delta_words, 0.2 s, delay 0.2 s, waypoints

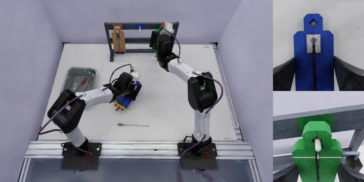R 131 760 730, 6 19 98, 99 9 -8, 72. L -39 913 470, 37 73 57, 84 0 -55, 72. Camera 966, -1 89 46, 100 1 0

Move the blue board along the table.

R up 2 near 1 ccw 1 close 41 L right 49 down 14 away 4 tipaway 2 cw 4 tipright 1 close 41
